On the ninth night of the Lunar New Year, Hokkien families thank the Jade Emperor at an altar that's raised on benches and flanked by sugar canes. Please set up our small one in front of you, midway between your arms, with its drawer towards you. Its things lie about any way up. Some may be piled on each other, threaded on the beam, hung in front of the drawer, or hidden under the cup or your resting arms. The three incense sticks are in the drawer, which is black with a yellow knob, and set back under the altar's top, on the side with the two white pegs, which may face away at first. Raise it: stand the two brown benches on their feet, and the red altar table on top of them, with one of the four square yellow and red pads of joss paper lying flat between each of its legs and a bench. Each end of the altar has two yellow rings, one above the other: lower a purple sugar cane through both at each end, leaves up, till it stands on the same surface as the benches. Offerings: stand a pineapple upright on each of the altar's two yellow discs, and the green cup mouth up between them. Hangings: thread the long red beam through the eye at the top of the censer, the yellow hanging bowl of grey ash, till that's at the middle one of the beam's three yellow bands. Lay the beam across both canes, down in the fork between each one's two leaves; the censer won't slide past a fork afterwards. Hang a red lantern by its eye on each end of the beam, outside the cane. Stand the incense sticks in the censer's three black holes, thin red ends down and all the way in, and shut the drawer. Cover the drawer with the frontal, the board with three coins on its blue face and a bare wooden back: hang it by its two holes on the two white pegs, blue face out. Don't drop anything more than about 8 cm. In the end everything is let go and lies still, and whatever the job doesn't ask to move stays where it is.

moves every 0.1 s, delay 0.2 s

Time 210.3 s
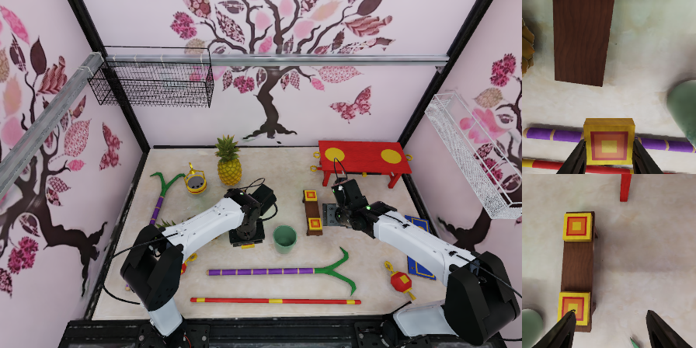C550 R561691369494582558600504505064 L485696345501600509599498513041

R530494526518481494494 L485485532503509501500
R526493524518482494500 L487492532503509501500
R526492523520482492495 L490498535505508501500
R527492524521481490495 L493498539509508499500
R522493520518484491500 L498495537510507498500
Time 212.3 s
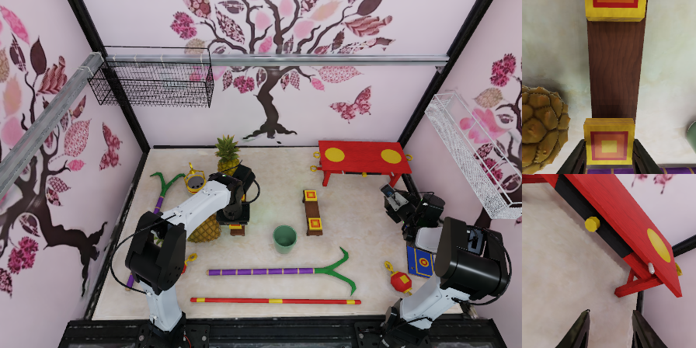C550 R617695392493534594566431530041 L475700362501599513600499500041

R522484506519490472500 L503492503504500500500
R523480507520491471500 L502492503504500500500
R523480508520492470500 L502492503504500500500
R522482506519492470500 L503492503504500500500
R520483506518493470500 L502492502504500500500
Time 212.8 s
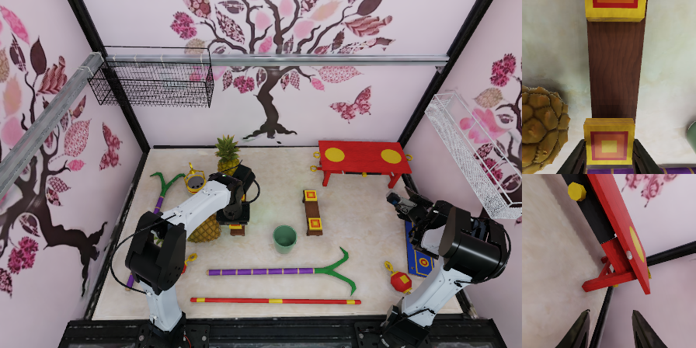C550 R628694394494519598540411520041 L475700362501599513600499500041

R520483506517494470500 L502492502504500500500
R516485507515495473500 L502492502504500500500
R514486507514496475500 L503491503504500500500
R507491509510497482500 L502491503504500500500
R502495509506497488500 L502491503503500500500
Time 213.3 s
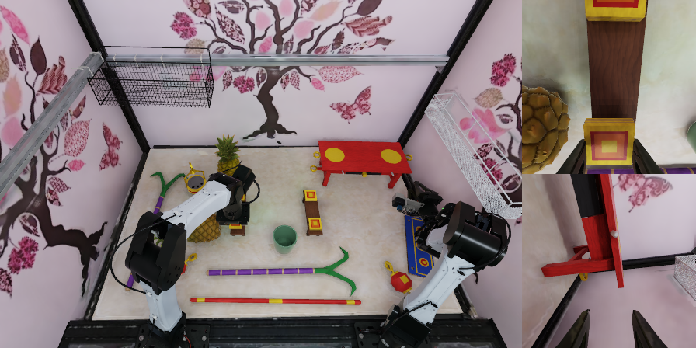C550 R637691399493504600510401505041 L475700362501599513600499500041

R498497508503498493500 L502491503503500500500
R497499507501498496500 L502491503503500500500
R496502507 L502491503503500500500
R496505507 L502491503503500500500
R497506506 L502491503503500499500
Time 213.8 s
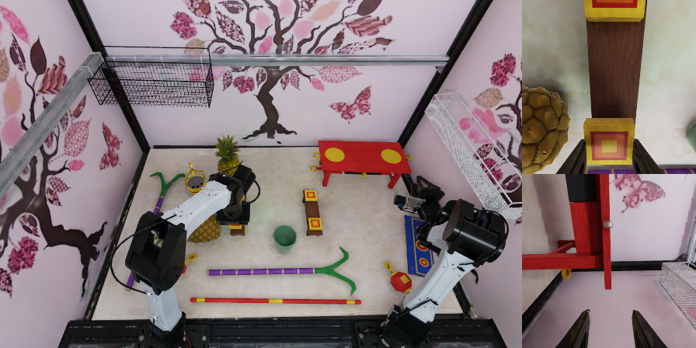C550 R638688402492499600500400499041 L475700362501599513600499500041

R497506505 L502492502503500499500
R498506503 L502492502503500499500
R498506501 L502492503
R499507500 L502493502
R499507499 L502493502
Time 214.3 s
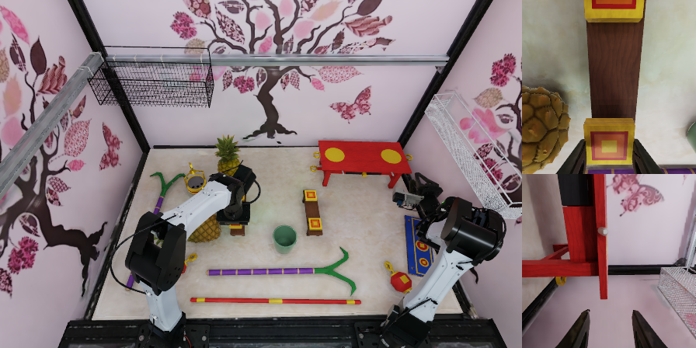C550 R637687405490499600500400499041 L476700362501599514600499500041

R499506500 L502493503
R499506500 L501493503
R499506499 L501493503
R499506499 L501493503
R499506499 L501493503
R499506499 L501493503
R499506499 L502494503
R499506499 L501495502
R499505499 L501497502
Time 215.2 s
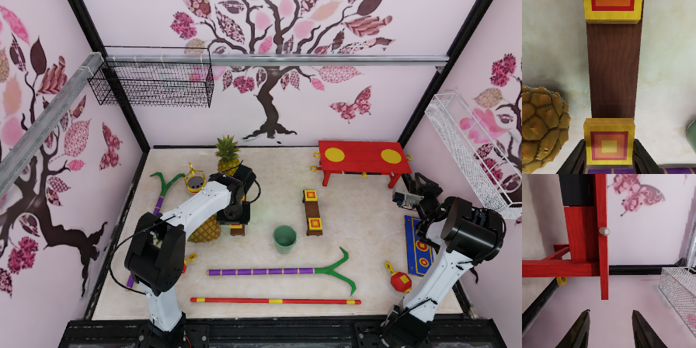C550 R637688405490499600500400499041 L476699362501599515600499500041

R499505499 L501498502
R499503499 L501498502
R499503499 L501498502
R499502499 L501498502
R499502499 L501498502
R499502499 L501498502
R499502499 L501499501
R499502499
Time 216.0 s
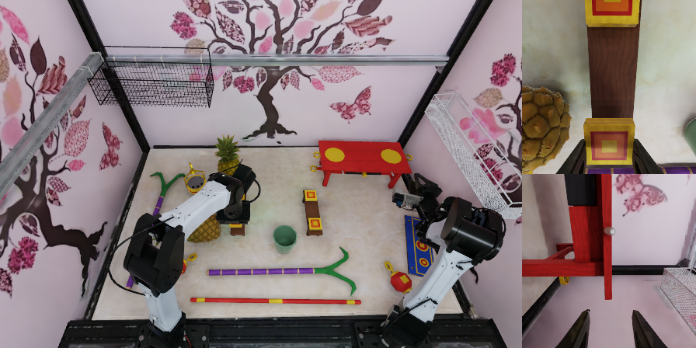C550 R637689405490500600500400500041 L476698363501599516600499500041

R499502499
R499502499
R499502499
hold
hold
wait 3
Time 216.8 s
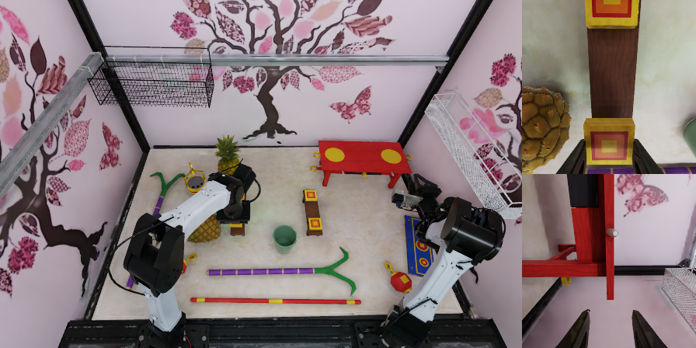C550 R637689404490501600500400501041 L476698363501599516600499500041

L500504500
L501508500
L500511499
L499514497
L498517496
L498516496
L498516496
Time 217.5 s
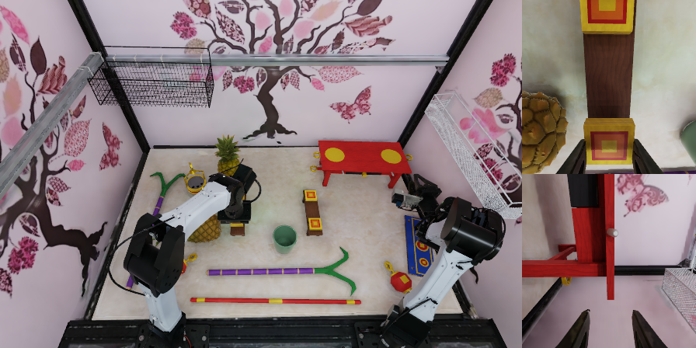C550 R637689404490501600500400501041 L477699364502598518600498500041

L498518496497500502500
L498516495497500502500
L498514495497500502500
L497514495496500502500
L496514494496500502500
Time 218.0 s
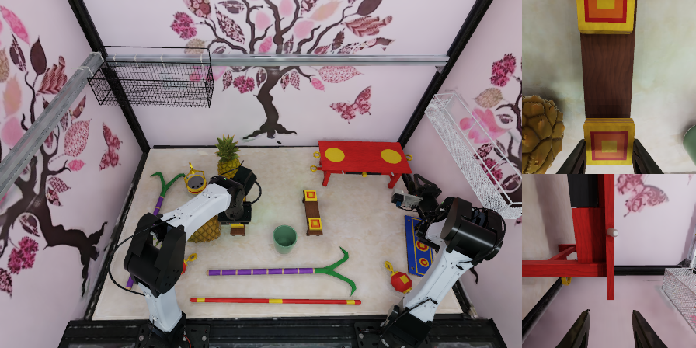C550 R637689404490501600500400501041 L477701364503598519600497500041

L496514494496500502500
L496514494496500502500
L496513494496500502500
L496513494496500502500
L497512495496500502500
L497510496497500502500
L497510496497500502500
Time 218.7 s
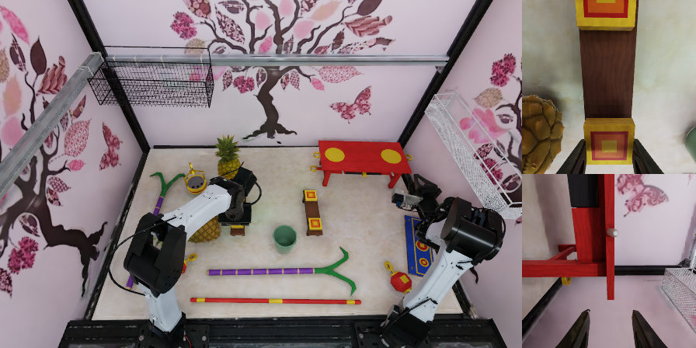C550 R637689404490501600500400501041 L477701363503598518600497500041

L497510496497500502500
L498510496497500502500
L498510496497500502500
L498510497497500501500
L498510497497500501500
L498509497497500501500
L498509497497500501500
L498509497497500501500
L498509497497500501500
L498509497497500501500
L498509497497500501500
L499508497497500501500
L500505498
L500502499
hold
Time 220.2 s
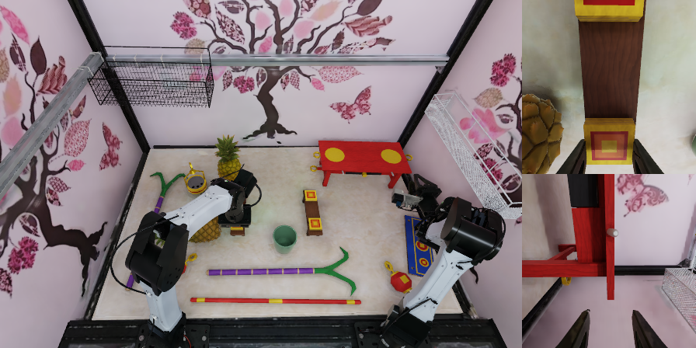C550 R637689404490501600500400501041 L476704363501599516600499500041

hold
L500500499500501500527
L501500499500501500527
L500500499500501500516
hold
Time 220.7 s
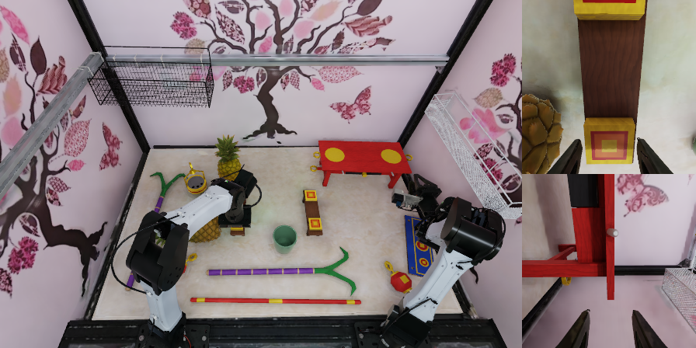C550 R637689404490501600500400501041 L476704363501599516600499500059

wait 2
L500495499
L500490498
L500479497
L500468496
L505462501503503498500
L510461505505507496500
L516467509508513495500
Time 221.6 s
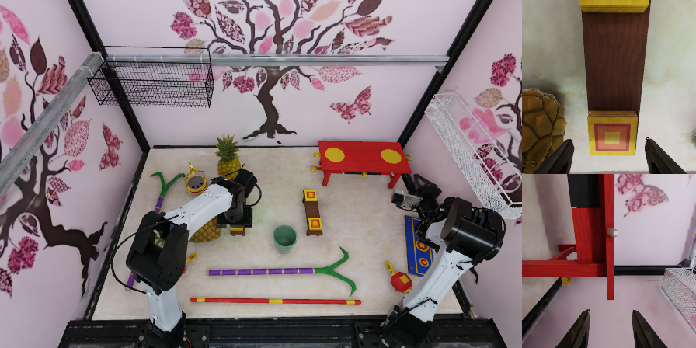C550 R637689404490501600500400501041 L476701362500599515600500500067

L521472513510518494500
L526476518512522493500
L530475524515524491500
L533475528517525491495
L535476530518525491495
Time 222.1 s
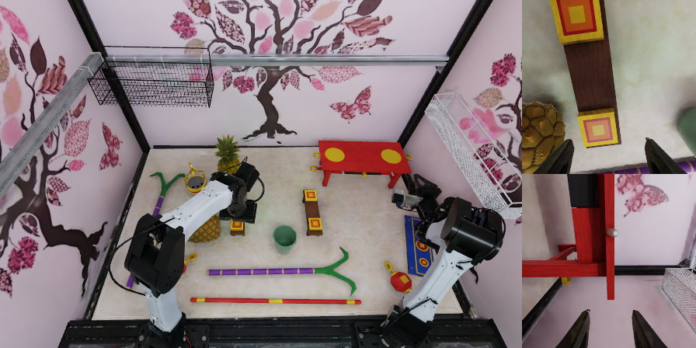C550 R637689404490501600500400501041 L481696366507598521598497481067

L536477531519526492494
L536478532520526492500
L536481532520526493500
L537483532520525494500
L537486531520525495495
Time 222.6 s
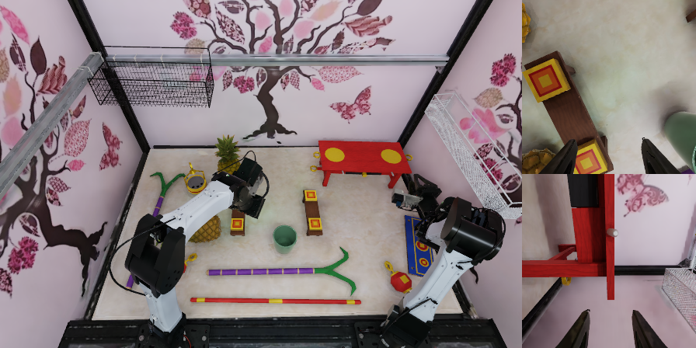C550 R637689404490501600500400501041 L490692375521592534589497454061

L537486531520525496495
L537485531521525496494
L537484530522525496500
L537482530523524496500
L537480530524524496500
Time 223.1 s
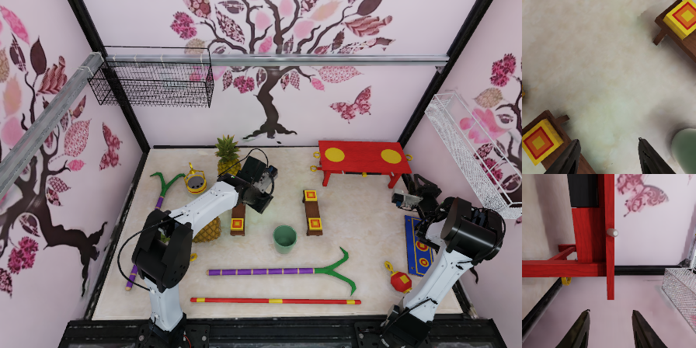C550 R637689404490501600500400501041 L500693384533584543573507432053

L537480529525523496495
L537481529525523497495
L537480528526522497495
L536480527526522498500
L536478527527522498500
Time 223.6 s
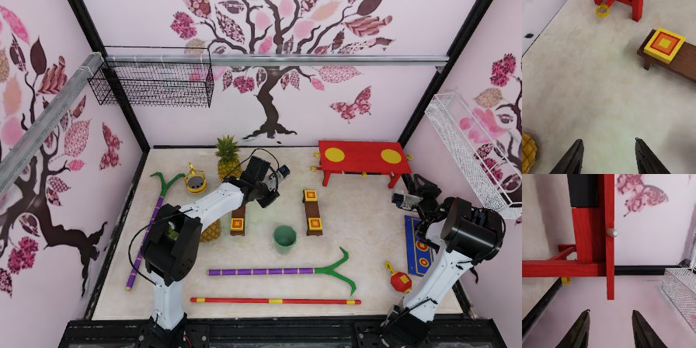C550 R637689404490501600500400501041 L509692392544574551553524419048

L536477527528521498500
L536474526529520497495
L536472526530520497495
L536471525531519498494
L535471525531519498500
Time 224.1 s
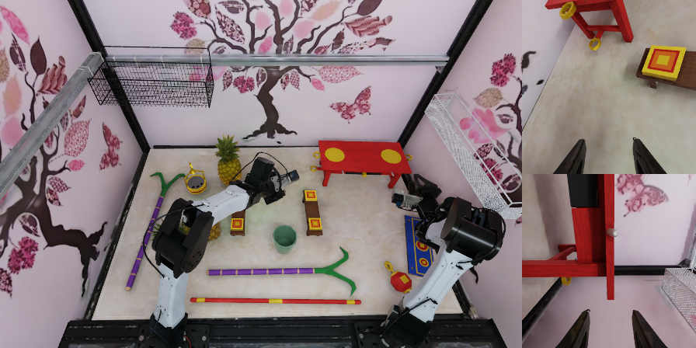C550 R637689404490501600500400501041 L517693399553564556535543417043

L534471523532518498500
L533470522532517498500
L533470520532516499500
L533470519533515499500
L532470518533515499500
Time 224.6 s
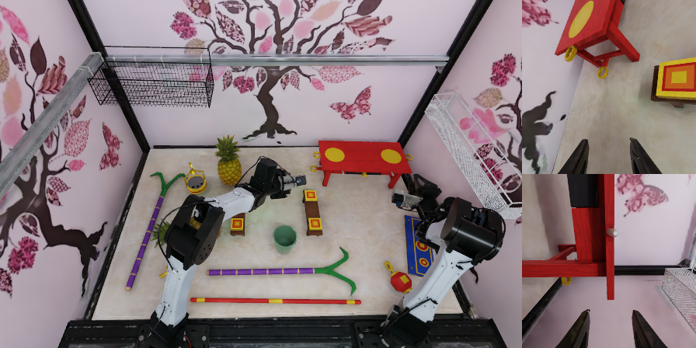C550 R637689404490501600500400501041 L527693407563547562517569430039

L531471516533514499500
L530472515534513499500
L531472513535512499500
L532472511535512499500
L531473510535511499500
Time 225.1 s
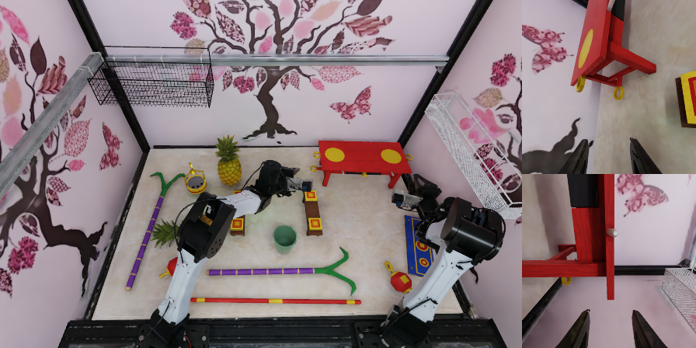C550 R637689404490501600500400501041 L534692412570532564506586450039

L530475508535510499500
L529476506535509499500
L528479505531508499500
L526479505526506498500
L520477503520505498500
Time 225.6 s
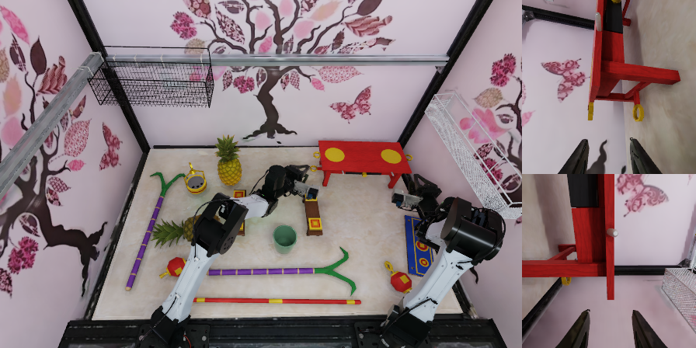C550 R637689404490501600500400501041 L544693416575513564499598481039

L516478503514504497500
L513481503509503498500
L513486504506503498500
L512491503504502498500
L510492504503502498500
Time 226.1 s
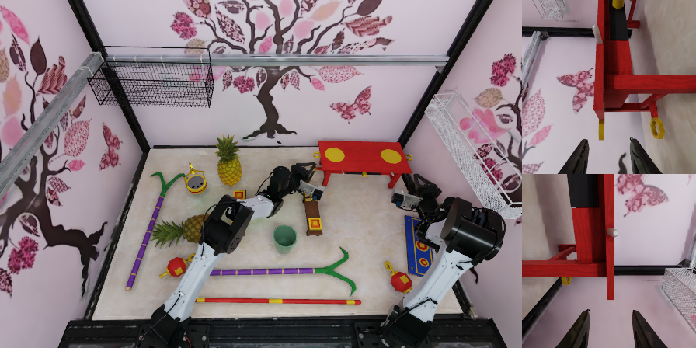C550 R637689404490501600500400501041 L549690418577504563497600497039

L507491504502501498500
L505491503502501498500
L504490502502501498500
L504491501502501498500
L504491501502502498500
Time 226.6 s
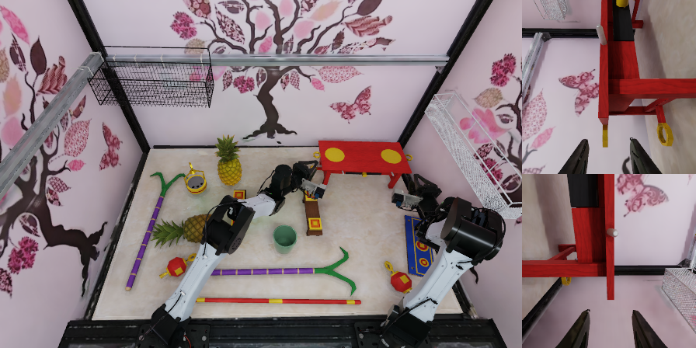C550 R637689404490501600500400501041 L551689420578503563498600498039

L504490501503502498500
L504489501503502497500
L504490501503501497500
L503490501503501497500
L503490501503501497500
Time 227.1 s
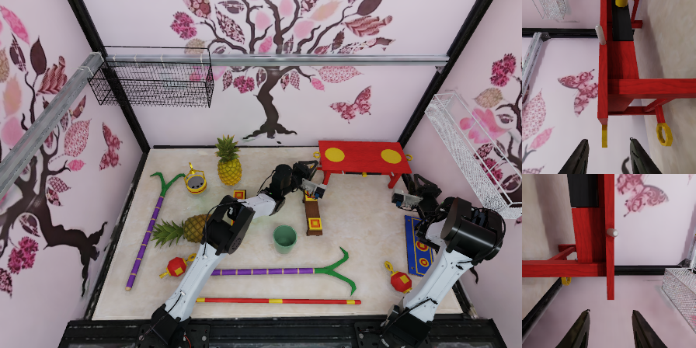C550 R637689404490501600500400501041 L551689420578503563497600498039

L503490501503501497500
L504490500503502497500
L504490500503502498500
L504490500503502497500
R500500503 L505490502503501497500
R500500505 L507491503503501498500
R499500511 L511491507503501498500
R499498517 L514493508502502498500
R499497522 L517494509
R500498521 L517497508
R501501517 L515498506
R502503514 L513499505
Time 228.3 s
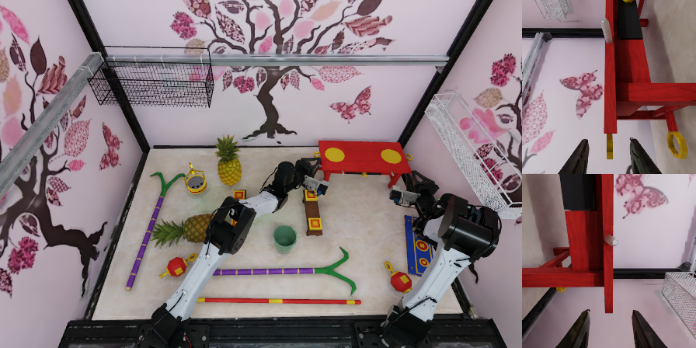C550 R636688410489499599499400499040 L555688423578501563499600500039

R502503513 L511498505
R501502513 L510497505
R501502511 L509496504
R501502511 L509496503
R501502511 L510496503
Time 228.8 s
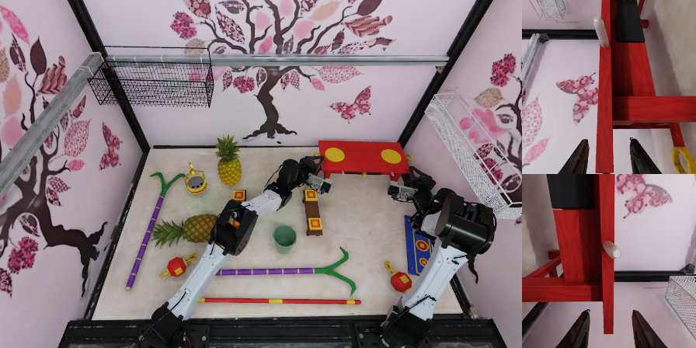C550 R636689414490499599499400499040 L558689426578502562498600499039

R501502510 L508496502
R501501509 L507496502
R501501506 L505496501
R502501505 L504495500
R501501504 L503494499
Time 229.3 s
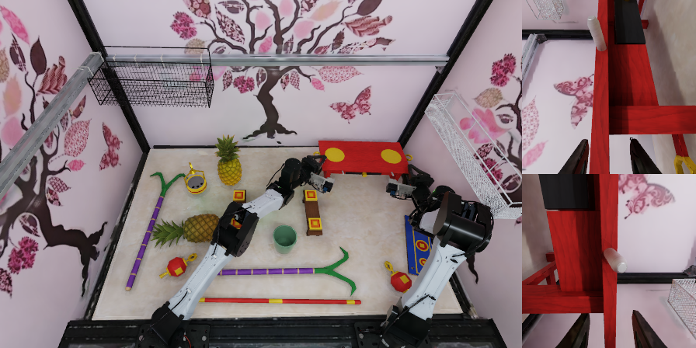C550 R636689416490500599499400500040 L560690427578503562498600498039

R501501504 L503493499
R501501504 L503494499
R501500504 L503494499
R501500504 L503494499
R501500503 L503494499
R500501503 L503493499
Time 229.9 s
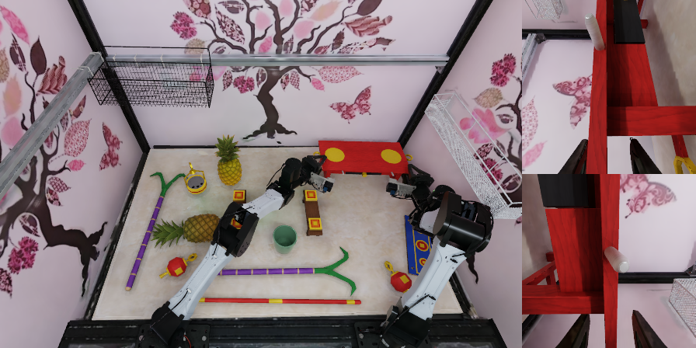C550 R636689416490500600500400500040 L560690427578503562498600498039

R500500502 L503494499
R500500502 L503494500
L502494500
L502494500
L501495500
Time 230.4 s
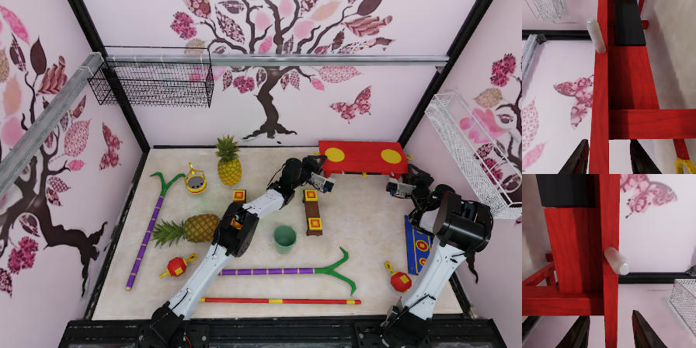C550 R636689417490501600500400500040 L561689427579502562498600499039

L501495500
L501495500
L501495500
L501495500
L501496500
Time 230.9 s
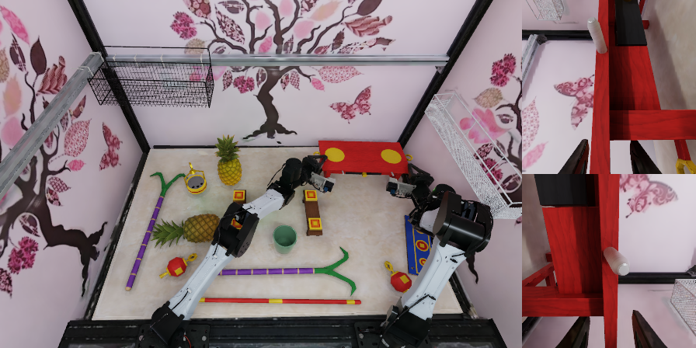C550 R636689417490501600500400501040 L561689427579502562498600499039

L501497500
L501498499
L501498499
L501498499
L501498499
